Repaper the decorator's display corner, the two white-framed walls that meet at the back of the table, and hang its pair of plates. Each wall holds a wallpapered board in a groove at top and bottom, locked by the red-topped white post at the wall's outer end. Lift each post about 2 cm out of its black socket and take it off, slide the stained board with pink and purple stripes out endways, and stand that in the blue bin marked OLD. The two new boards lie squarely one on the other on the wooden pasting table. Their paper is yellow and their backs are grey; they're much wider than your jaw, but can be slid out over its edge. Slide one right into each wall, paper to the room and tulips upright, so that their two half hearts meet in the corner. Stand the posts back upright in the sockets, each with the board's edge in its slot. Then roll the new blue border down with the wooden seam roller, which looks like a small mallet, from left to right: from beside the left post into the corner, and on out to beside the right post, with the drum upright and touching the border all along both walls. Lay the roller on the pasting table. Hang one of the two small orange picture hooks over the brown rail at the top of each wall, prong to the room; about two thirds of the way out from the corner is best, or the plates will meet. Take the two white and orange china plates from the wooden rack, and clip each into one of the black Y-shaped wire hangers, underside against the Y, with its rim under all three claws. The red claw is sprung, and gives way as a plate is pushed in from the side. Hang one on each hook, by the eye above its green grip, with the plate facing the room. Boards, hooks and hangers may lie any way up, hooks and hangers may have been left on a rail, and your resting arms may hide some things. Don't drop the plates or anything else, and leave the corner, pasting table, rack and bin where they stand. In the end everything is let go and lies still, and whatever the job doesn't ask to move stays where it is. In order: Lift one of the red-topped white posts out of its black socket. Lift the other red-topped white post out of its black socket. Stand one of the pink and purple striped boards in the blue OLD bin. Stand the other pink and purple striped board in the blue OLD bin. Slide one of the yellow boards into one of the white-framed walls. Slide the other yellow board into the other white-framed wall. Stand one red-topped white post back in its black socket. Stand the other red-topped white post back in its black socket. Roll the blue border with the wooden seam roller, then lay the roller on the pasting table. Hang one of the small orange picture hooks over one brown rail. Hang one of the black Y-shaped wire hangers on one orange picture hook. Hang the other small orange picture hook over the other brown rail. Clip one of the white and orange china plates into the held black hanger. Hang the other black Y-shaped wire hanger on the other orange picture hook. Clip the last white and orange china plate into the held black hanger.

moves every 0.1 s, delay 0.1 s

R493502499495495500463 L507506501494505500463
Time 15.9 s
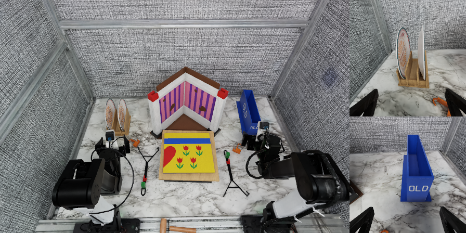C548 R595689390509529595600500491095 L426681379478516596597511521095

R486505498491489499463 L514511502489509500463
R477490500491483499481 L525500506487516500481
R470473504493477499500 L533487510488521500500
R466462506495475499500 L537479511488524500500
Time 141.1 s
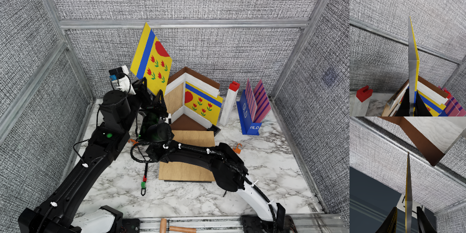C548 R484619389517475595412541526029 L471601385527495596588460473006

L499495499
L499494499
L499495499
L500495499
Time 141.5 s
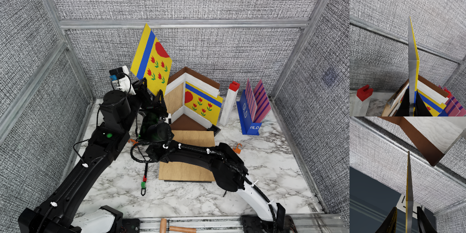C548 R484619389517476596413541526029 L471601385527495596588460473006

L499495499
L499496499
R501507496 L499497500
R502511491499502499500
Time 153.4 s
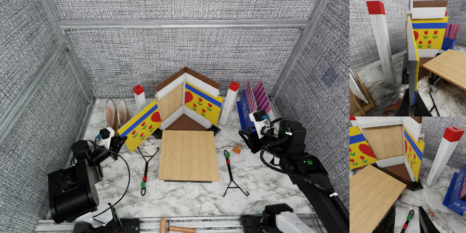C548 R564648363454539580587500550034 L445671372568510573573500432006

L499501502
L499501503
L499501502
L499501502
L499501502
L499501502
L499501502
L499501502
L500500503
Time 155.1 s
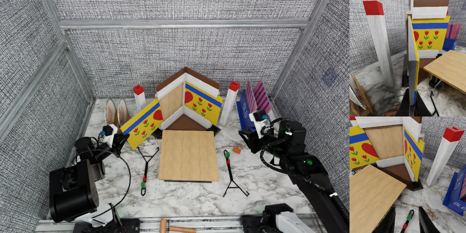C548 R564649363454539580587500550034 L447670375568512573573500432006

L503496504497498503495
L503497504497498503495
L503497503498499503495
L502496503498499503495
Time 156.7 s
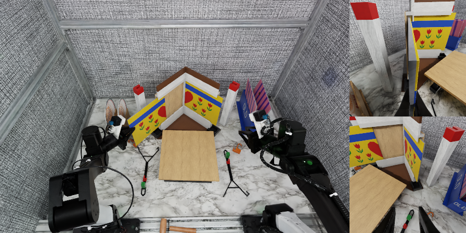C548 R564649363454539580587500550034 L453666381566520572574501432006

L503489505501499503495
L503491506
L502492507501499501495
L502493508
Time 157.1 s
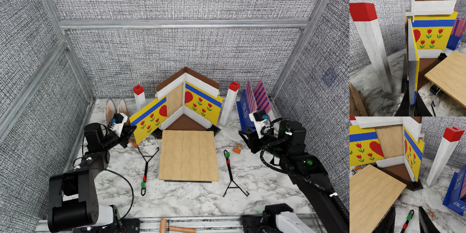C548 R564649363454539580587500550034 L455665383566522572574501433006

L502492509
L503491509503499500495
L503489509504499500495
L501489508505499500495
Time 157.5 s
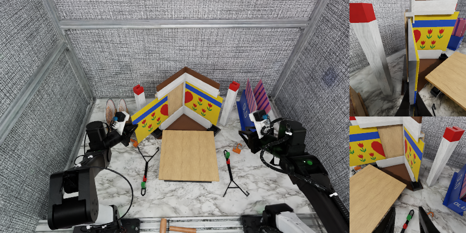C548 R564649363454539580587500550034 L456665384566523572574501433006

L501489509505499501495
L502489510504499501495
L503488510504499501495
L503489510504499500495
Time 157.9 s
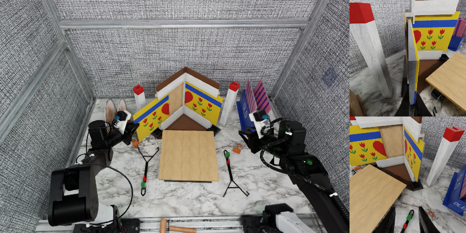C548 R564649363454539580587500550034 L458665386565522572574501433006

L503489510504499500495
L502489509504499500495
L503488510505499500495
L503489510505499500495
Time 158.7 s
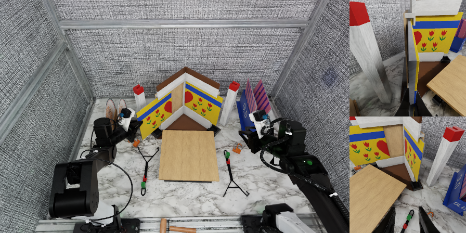C548 R564649363454539580587500550034 L461665390565522572574501433006

L502488510505499500495
L503488511505499500495
L503487510505499500495
L503487510504499500495
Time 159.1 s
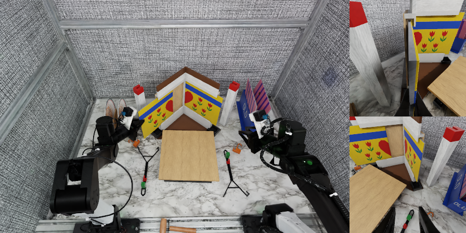C548 R564649363454539580587500550034 L463665391565522572574501433006

L503487510504499500495
L503487510505499500495
L503487511505499500495
L503487511505499500495
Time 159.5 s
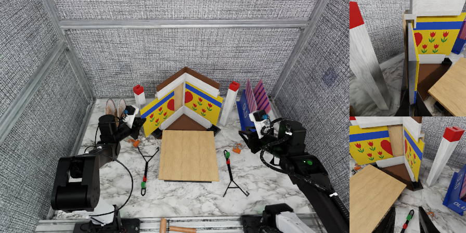C548 R564649363454539580587500550034 L465665393565522572574501433006

L503487510505499500495
L503487510505499500495
L503487511505499500495
L503487511505500500495
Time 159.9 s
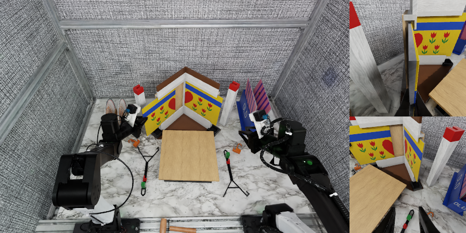C548 R564649363454539580587500550034 L466665395565522572574501433006

L503487511505500500495
L504487510505499500495
L503487509505499500495
L504487510505499500495
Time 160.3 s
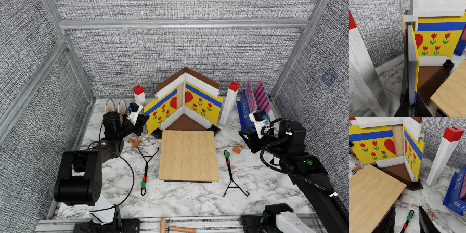C548 R564649363454539580587500550034 L468665397565523572574501433006

L503487511505499500495
L503487511505499500495
L503487510505499499495
L503487511505499499495
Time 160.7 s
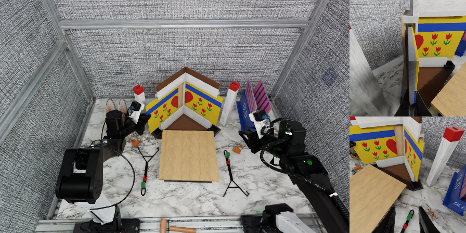C548 R564649363454539580587500550034 L470665399565523572574501433006

L503487510505500500495
L503486511505499500495
L504486511505499500495
L503486510505499499495
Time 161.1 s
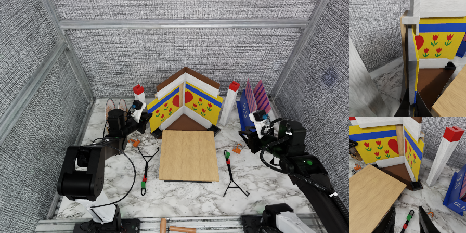C548 R564649363454539580587500550034 L471665401565522572574501433006

L503486511505499499495
L503486511505499499495
L503486511505499499495
L503486511505499499495
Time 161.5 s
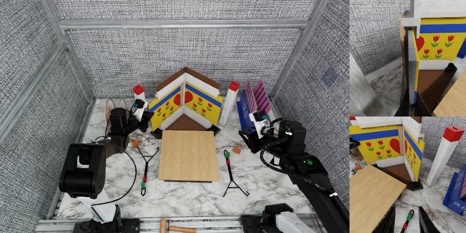C548 R564649363454539580587500550034 L473665402565522572574501433006

L503485511505499499495
L503485511505498499495
L503485511505498499495
L503485512505498499495
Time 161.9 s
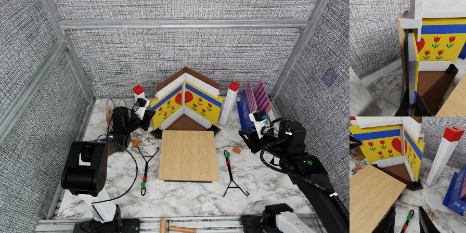C548 R564649363454539580587500550034 L475665404565522572574501433006

L503485512505498499495
L504485512505498499495
L504484512505499499495
L503484511505499499495
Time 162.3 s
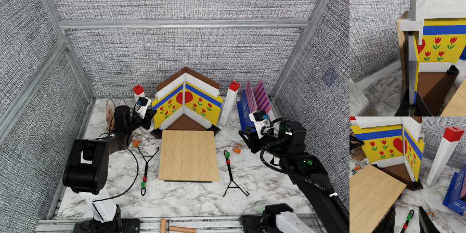C548 R564649363454539580587500550034 L476665406565522573574501433006

L502487509504499500495
L500491505503499500495
L500494504
L501496503502499500495
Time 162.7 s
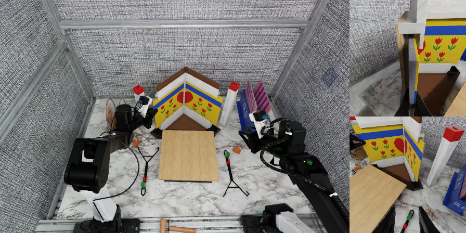C548 R564649363454539580587500550034 L477665407565522573574501433006

L501496503
L501496503
L501496504
L501496503
L500496503
L500496503
L500496503
L500496503
L500496503
L500496502
L500496502
R498496508502496499524 L499496502501499500525
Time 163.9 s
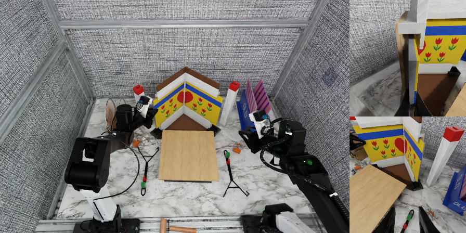C548 R564649363454539580587500550034 L478665407565522573574501433006

R497493516503492499524 L499496502501499500525
R500491529503489499513 L499496501501500500519
R502486539504487499500 L498498498
R501481538506486499500 L499500497
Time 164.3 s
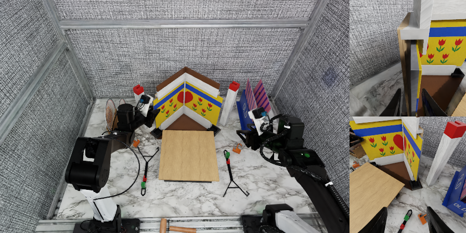C548 R565651366453542578586501552057 L478664409563522575576502436030

R501483536505486500500 L500500497
R501482535504486500500 L501500497
R503487537502487500500 L501500497
R504492537500487500500 L497505491497503500500
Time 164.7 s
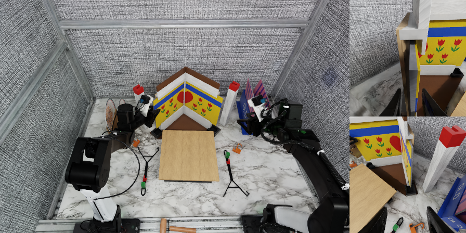C548 R569651382446544572581501559057 L478664409563522574576502435030

R505494535498488500500 L494510485495503500500
R505494535498488501500 L492514480493503501500
R505493535498489501500 L490515474492503502500
R505494535498489501500 L488509471493503502500
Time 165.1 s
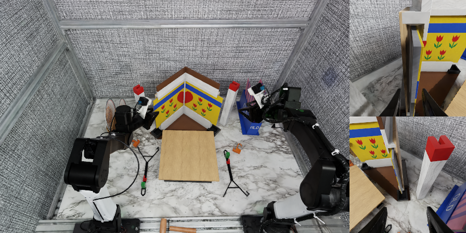C548 R573650396442547566576502565057 L476667406565525572575499433030

R504495531498490501500 L487505471494503502500
R504493531500491501500 L481495475494503505528
R503492531501492501500 L477487478494503507528
R499491525502494501500 L471480485493503509515
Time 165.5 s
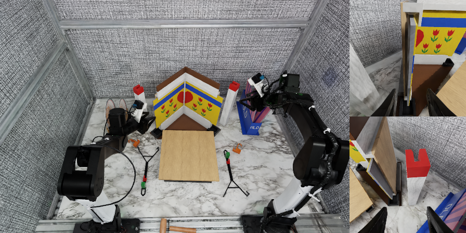C548 R576649409439548563572501570057 L470667400565530570574496433050

R495492517503495501500 L470473491492503510500
R492494507502496502500 L476478494491503510500
R491496505501496502500 L476487496486503510500
R491498505501497502500 L476493499481503509500
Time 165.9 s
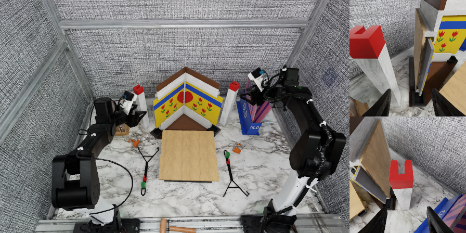C548 R577647415438547563571499571057 L460656401561537570575501434058

R491500504500497502500 L481499498482503507500
R491500503500497502500 L483505500481503505500
R491499502500496502500 L488512497480503503500
R491499502500496502500 L491509498483503502500
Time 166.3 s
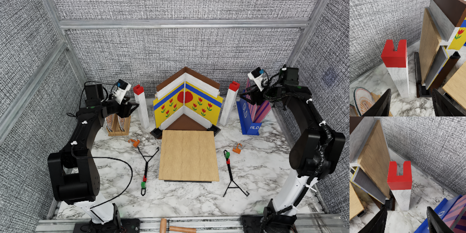C548 R577648416438547563571499571057 L452649405558548566575500434058

R491498502500496502500 L496505500490502501500
R491498501500497502500 L502505500494502501500
R492498500500497502500 L504503503497502500500
R494499499 L504502506499502501500
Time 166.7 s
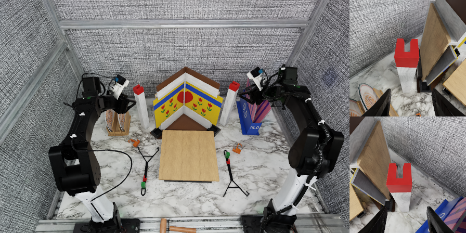C548 R576647416437547562570499572057 L449649408558553562575497433058

R497499499 L504501505
L504500505501502501500
L505498504502502501500
L506498505503502501500
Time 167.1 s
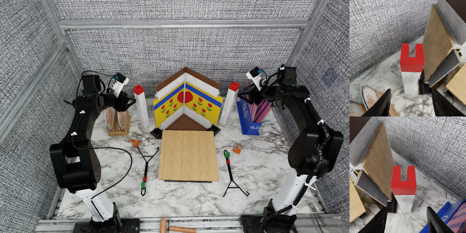C548 R575647416435546561569500573057 L449648410558552563575498433058

L507496506503502501500
L506497505503502501500
L505499503
L504501501
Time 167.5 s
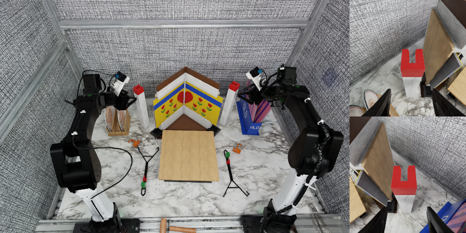C548 R575647416435546561568500573057 L450646411558550564574500433058

L504502500
L504503500
L504503500
L504503500
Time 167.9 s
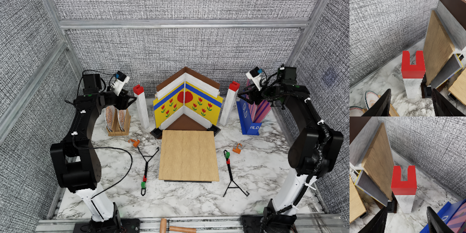C548 R575647416435546561568500573057 L450646411558550564574501433058

L502503500
L501502500
hold
hold
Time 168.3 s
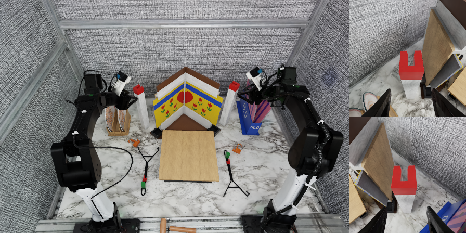C548 R575647416435546561568500573057 L451647412558550564573501432058

hold
hold
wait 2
R499501504501500500500 L501501503
R497501507502501500500 L503501507501499500500
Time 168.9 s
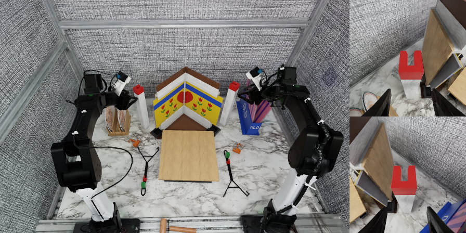C548 R575647416435546561568500573057 L451646411559550564573501432058

R491504512 L507505512
R486508517 L511508516
R484512519 L512510519
R486514519 L512510520
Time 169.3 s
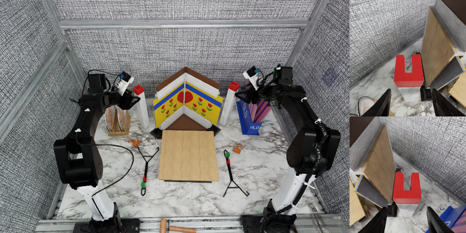C548 R571648418434545560567500574057 L454649414560551562572501430058

R490511516501502499500 L509507516501498500500
R493508513 L506504514
R497505510 L502500511
R499504508 L500499508
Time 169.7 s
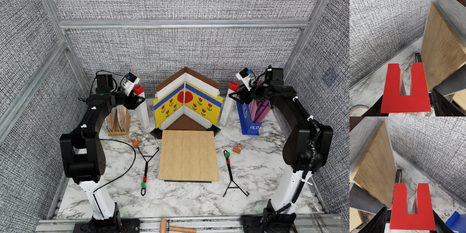C548 R566652421433545559567501575057 L459653418560552561571500430058

R501503506 L499498506
R502504505500502499500 L498497505
R503505504499502499490 L498498504501498499490
R503505504499502499490 L498499504500498499490
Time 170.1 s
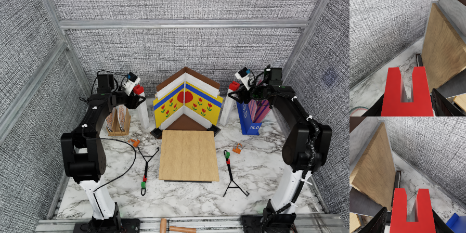C548 R565652422434545560567500574055 L459653418560551562571501430056

R503504504500502499494 L498499504500498500495
R502503503 L498499504
R502503503 L498499502
R501502502
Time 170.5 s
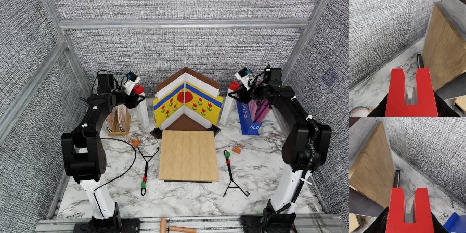C548 R565652423434545560567499574048 L459653419559551562572501431049

R501502502
R500502501
R500502500500500501492 L500499500501500500491
R500502500499500501492 L500499500501500500491
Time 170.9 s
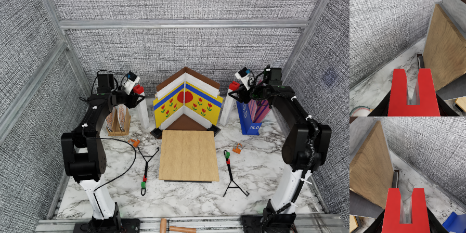C548 R566652423435545561568499573047 L458653419559551563573501431047

R500503499499499501495 L500499500500500500495
R500503498
R499502498
R499501498
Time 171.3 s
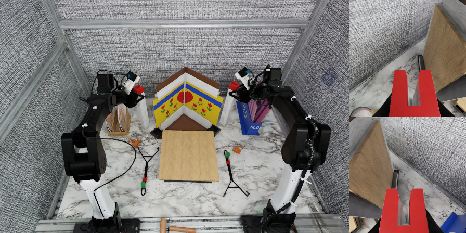C548 R566653424435545561568499573041 L458652420559551563573501431040

R499501498
R499501498
R499501498499499500480 L500501499500500500480
R500500498500500500480 L500501499500500500480
R500500499499500500489 L500500499500500500489
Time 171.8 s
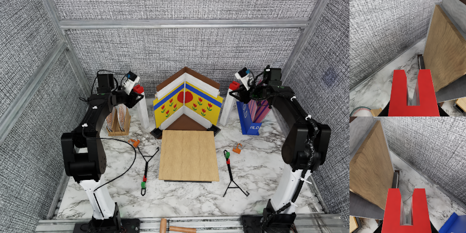C548 R566653423435545561568499573032 L458653420559551563573501431032

R500500499499500500489 L500500499500500500489
R500500499500500500489 L500500499500500500489
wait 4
R499492496500499501490 L501492497500501499490
R497483494 L503483495501502499490
R497470491 L503467491502501499490
R498458489501500500490 L503451488504501500490
R496453480503501499490 L507453480504500500490
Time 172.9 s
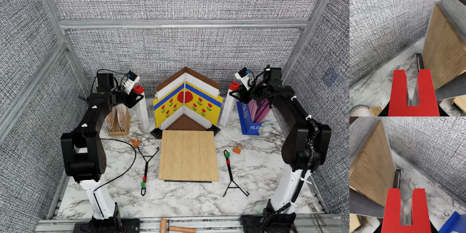C548 R565652422434547559568502574032 L458652419559553561573499431032

R494452473506501498490 L510457472504499501490
R490457462507502497490 L516465461504499502490
R487461455507502497490 L519474456503499502490
R489466464508502497490 L515482464503499502490
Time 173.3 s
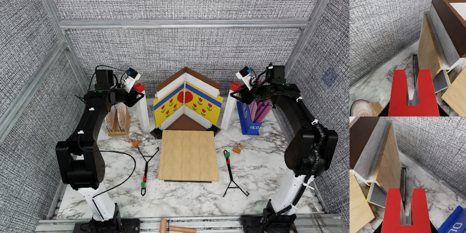C548 R564647413435550557568504574032 L462644410557554562573500432032

R489471473507502497490 L514484471503499501490
R490476481507502497490 L512485477503498501490
R493480487506502497490 L509487483503499500490
R492478493507502498490 L510484490504499500490
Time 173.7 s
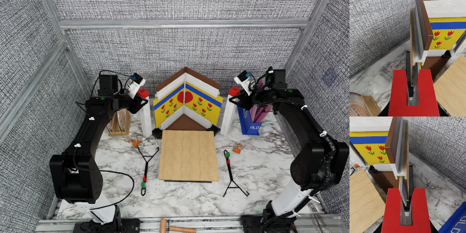C548 R559645403436552556567503574032 L467643401556556561574500432032

R493475499508502499490 L509482496505500499490
R491474505509502499490 L510483503506500499490
R491472508509502500490 L511483507506500499490
R493471511510502500490 L509482510506500499490
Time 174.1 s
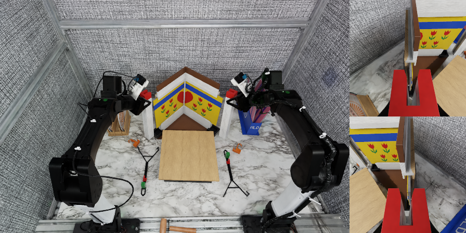C548 R557646401436553555567503574032 L470643399556557560574500432032

R496473511509502500490 L506485510506500499490
R498476512509502499490 L504488510505500499490
R499481511507502499490 L503492508503500499490
R498486510506502499490 L503495508502500500490
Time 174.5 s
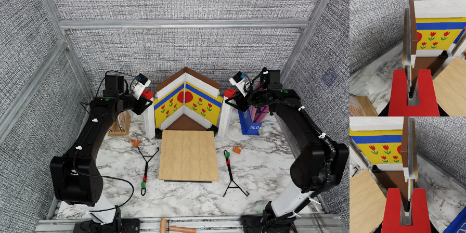C548 R555645401436553555567503574032 L471643399555557560574500433032

R498488509505502499490 L504496507502500500490
R499485509505502499490 L503493506
R499484508506502499490 L503489506504501499490
R500483508506502500490 L502488506504501499490
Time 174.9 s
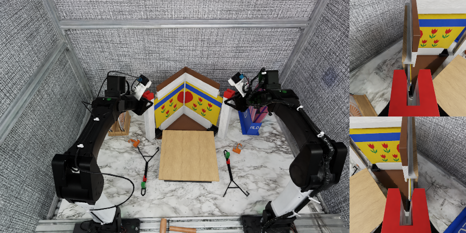C548 R555647402437555555567504574032 L471645400555559559574499433032

R499481508507502500490 L502488506504501499490
R499480508507501500490 L502487506504501499490
R499480508507501500490 L502487506505501499490
R500481508507501500490 L502488505504501499490
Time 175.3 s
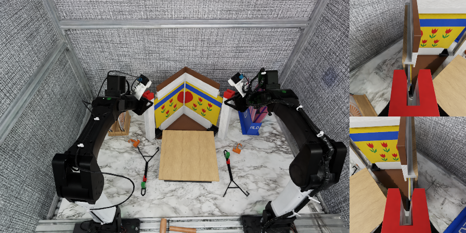C548 R555646402437555555568504573032 L471645400555559559574499433032

R500485507506501500490 L502492503503501499490
R500491505504501500490 L502494502503501499490
R500495503 L502496502
R500496501 L502498501
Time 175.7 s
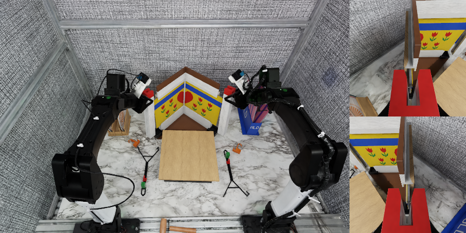C548 R555643404438553558568501573032 L472642401555558561574500433032

R500497501 L502499500
R500498500
hold
L501501499
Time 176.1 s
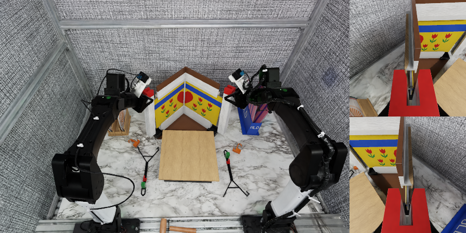C548 R555643404438552558569500573032 L472642402555557561574501433032

L500502499
L500502499
L500502499
L500502499
L500502499
L500502499
L500502499
L500502499
L500502499
hold
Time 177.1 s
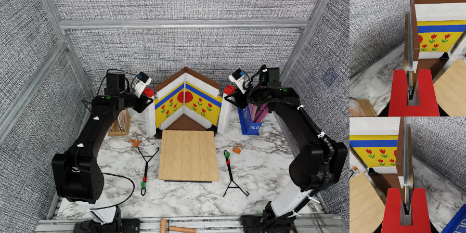C548 R555642404438552559569500573032 L472642402556556561574501432032

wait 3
R500499500 L500499501
R499499500
R498499502 L502499503
R497499503 L503498505
R496498505 L505497508501499500490
R496498507 L505496510
